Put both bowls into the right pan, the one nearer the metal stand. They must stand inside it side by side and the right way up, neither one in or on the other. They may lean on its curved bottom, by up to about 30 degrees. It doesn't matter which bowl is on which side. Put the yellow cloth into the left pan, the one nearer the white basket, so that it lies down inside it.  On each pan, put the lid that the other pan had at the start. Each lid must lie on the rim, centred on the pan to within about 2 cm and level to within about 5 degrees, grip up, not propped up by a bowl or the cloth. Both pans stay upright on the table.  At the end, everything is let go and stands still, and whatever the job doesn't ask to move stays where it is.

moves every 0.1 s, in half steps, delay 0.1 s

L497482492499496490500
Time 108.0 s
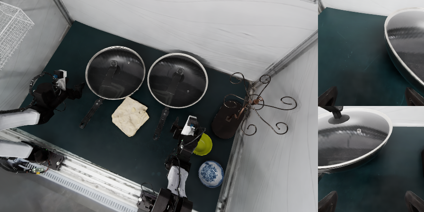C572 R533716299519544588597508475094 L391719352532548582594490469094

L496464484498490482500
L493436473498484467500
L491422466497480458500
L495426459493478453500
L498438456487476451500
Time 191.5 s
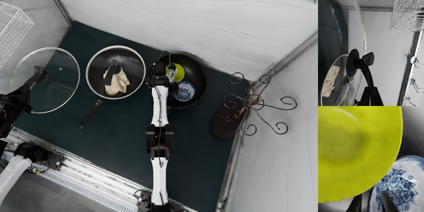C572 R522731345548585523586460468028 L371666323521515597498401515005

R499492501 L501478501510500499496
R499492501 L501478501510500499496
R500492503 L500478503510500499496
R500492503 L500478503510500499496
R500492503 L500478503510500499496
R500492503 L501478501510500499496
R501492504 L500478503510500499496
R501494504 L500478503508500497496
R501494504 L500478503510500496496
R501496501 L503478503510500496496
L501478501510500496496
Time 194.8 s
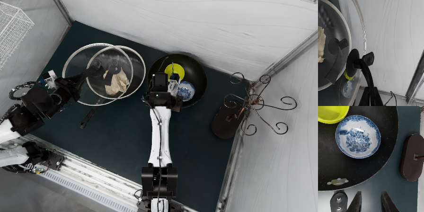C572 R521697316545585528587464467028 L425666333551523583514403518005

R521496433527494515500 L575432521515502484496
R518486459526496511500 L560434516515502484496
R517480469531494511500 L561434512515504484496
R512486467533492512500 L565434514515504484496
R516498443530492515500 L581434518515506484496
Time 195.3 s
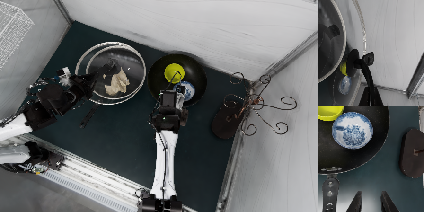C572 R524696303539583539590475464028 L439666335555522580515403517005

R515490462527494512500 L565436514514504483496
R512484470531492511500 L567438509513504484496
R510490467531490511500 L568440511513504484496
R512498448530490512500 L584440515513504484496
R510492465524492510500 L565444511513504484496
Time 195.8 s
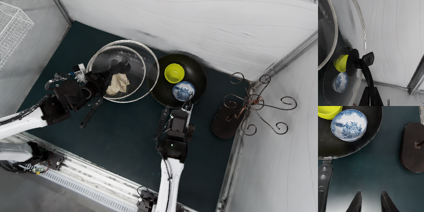C572 R528697291531580551592489462028 L454666338560522577515402516005

R505488480524492507500 L564452509511502486496
R503492489521490507500 L564456509511500486496
R505502477518492507500 L579456513511500486496
R503498483516492504500 L561454509511498486496
R499494496513492501500 L561458507511498486496
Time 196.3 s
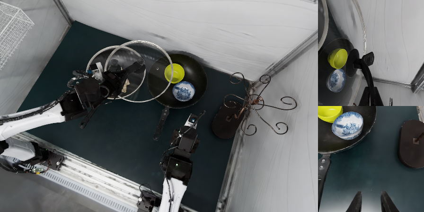C572 R530696283527575560592498461028 L469669339563522574516403515005

R497496506508492500500 L561462509510494484496
R500500506506494500500 L572466515511492483496
R501502504506496500500 L555462512511492483496
R503502503 L552468509510490484496
L555470509510490484496
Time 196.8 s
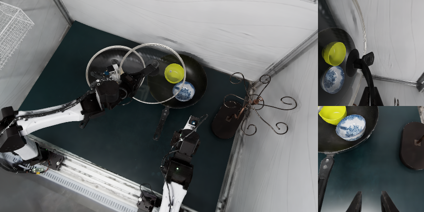C572 R530695283525574563593500463028 L482674339564522573517403514005

L567470515508486483496
R501496501 L550466512508488483496
L550472509507488484496
L551478511506488486496
L545470514507488484496
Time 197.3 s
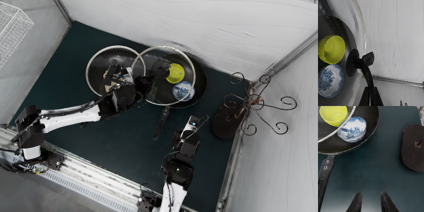C572 R530695283524572565594500465028 L496680340564521574517402513005

L540478511506488486496
L534486508503490489496
L521476510504488487496
L518478510503490489496
L516478510504490490496
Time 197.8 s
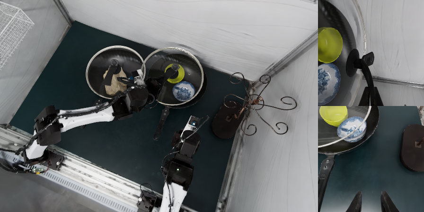C572 R530695283524572565594500465028 L506686341563520575515402513005

L518474510504490490496
L513470507504490490496
L509470506504492490496
L506470503503492491496
L506470506504492490496
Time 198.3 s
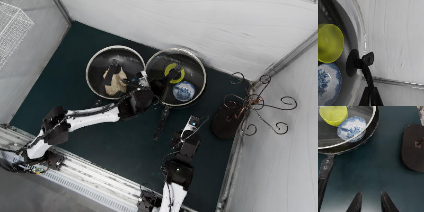C572 R530695283524572565594500465028 L510689341562519576515402513005

L507470507504492490496
L506472506504492490496
L509470506504492490496
L504464504504492490496
L500456503503492489496
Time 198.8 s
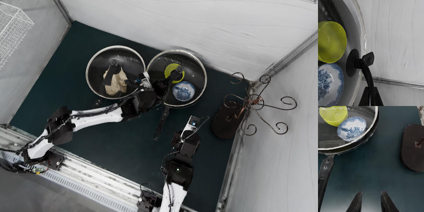C572 R530695283524572565594500465028 L512693342562520576516402513005

L496452504503492489496
L496450504503492489496
L496450504504492490496
L493452504504492490496
L493458504504492490496
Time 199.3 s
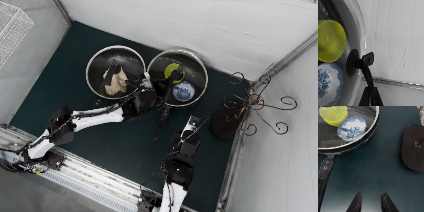C572 R530695283524572565594500465028 L513692342562519576514402513005

L494468503501494493496
L496472501503496494496
L497474500
L499482499
L500486497
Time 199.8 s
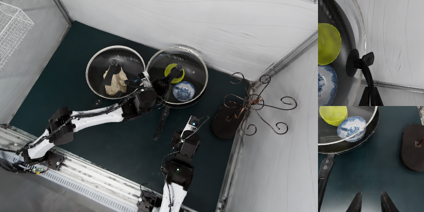C572 R530695283524572565594500465028 L512689343559517579512401512005

L500486497
L500486497
L500486497
L499486499
L499486499
L501492499497502497496
L504498496
L507504496491502497496
L510508493491502497496
L508516494491502497496
L510524496494502497496
L508532497
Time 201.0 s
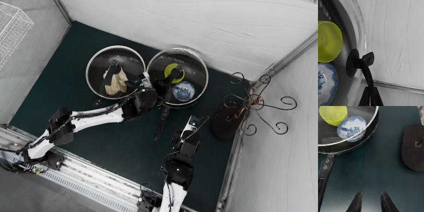C572 R530695283524572564594500465028 L512689342559518578511402515005

L507540499
L506548500
L506556500
L504570499494502506496
L501586499492502514496
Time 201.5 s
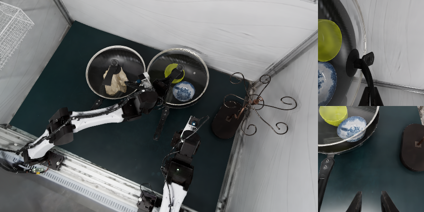C572 R530695283524572564594500465028 L512689342560517578509402515005

L503584497492502514496
L500594497492502517496
L500602497490502518496
L500602497489502520496
L500598497490502518496
L501594499492502517496
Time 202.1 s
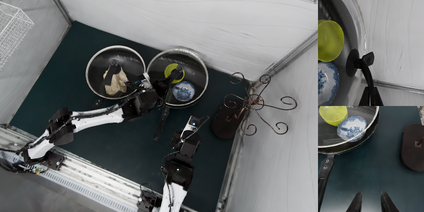C572 R530695283524572564594500465028 L512691341559519578511402515005

L501592499490502516496
L501590499492502514496
L504574499493502510496
L506554500496502504496
L506544500497502503540
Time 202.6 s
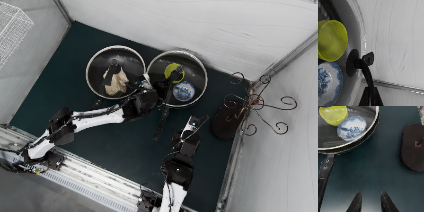C572 R530695283524572564594500465028 L512693341559520578512402516005

L503526500499500501540
L501526501497500503540
L497550500493500516529
L496556499493502518521
L497568497492502523507
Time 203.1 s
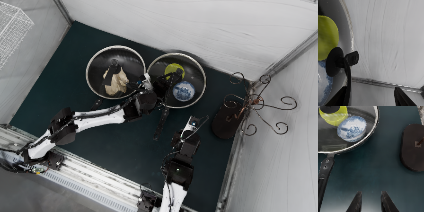C572 R530695283524572564594500465028 L513689342560512579503401513068

L497574497489502526500
L496574496490502524500
L496572496490502524500
L494572497490502524500
L494570497490502524500
L494570497490502524500
L494564497492500523500
L494556497493500518500
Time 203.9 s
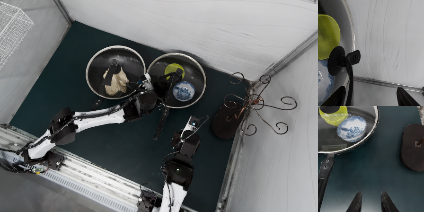C572 R530695283524573564594500465028 L514691341561515578506401515071

L496548499496500516500
L497538500497500511500
L497528500499500507500
L500520500
L500512500
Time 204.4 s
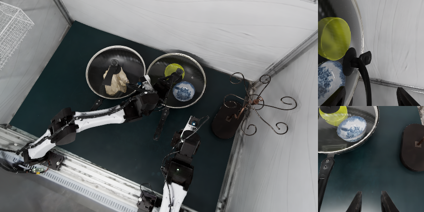C572 R530695283524573564594500465028 L513695341560521577512402517071

L501504501
hold
L501494501
L500494500
L500494500
L500494500
L500494500
L500494500
L500496500
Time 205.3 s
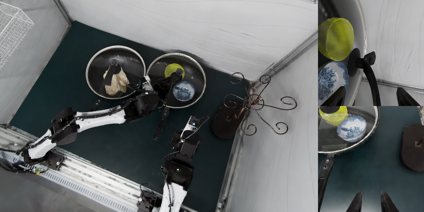C572 R530695283524573564594500465028 L513698341560522577513402517071

hold
hold
hold
L494490492
L489484486
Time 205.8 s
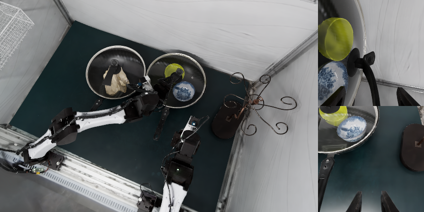C572 R530695283524573564594500465028 L513698341560521577513402517071

L480474475
L474450466
L467438454
L464432448501498493500
L461428448503496489500
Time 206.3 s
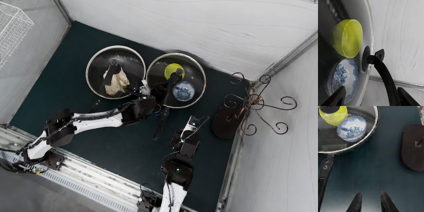C572 R530695283524573564594500465028 L508702335560526576518403518071

L459424451503494486500
L456428451503494486500
L454430449503494486500
L450424454503494486500
L449418461501494484500
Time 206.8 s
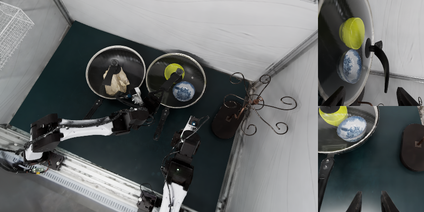C572 R530695283524573564594500465028 L501698324560526575520404517071

L437404458501492484500
L426396453501492484500
L420396447500494486500
L422404446500494489500
L432424458500494492500
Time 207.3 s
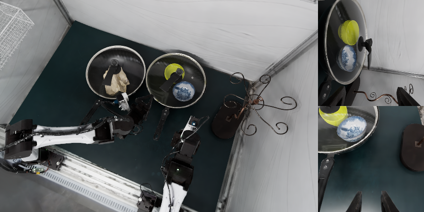C572 R530695283524573564594500465028 L489685314562523576516403516071

L442446468499492496500
L460470483499492499500
L474482495497494500500
L482486502499494499500
L484486502497494497500
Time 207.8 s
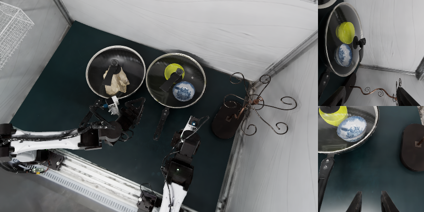C572 R530695283524573564594500465028 L483678308561521576514402515071

L484482502499494496500
L484482502499496496500
L486482500
L492484500
L497490500
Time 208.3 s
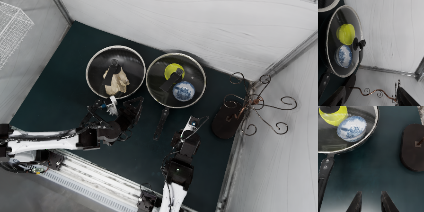C572 R530695283524573564594500465028 L481677308560521577513402516071

L500500500
hold
hold
hold
hold
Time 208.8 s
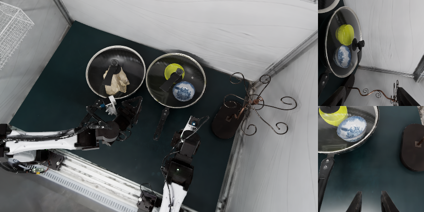C572 R530695283524573564594500465028 L481676308560521577513402517071

hold
hold
hold
hold
hold
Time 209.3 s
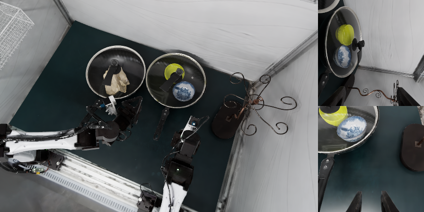C572 R530695283524573564594500465028 L481676308560521577513402517071

hold
hold
hold
hold
hold
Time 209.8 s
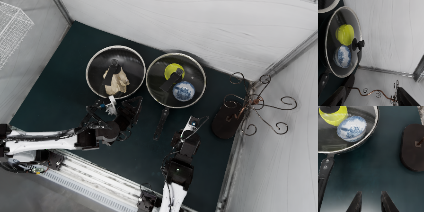C572 R530695283524573564594500465028 L481676308560521577513402517071

done
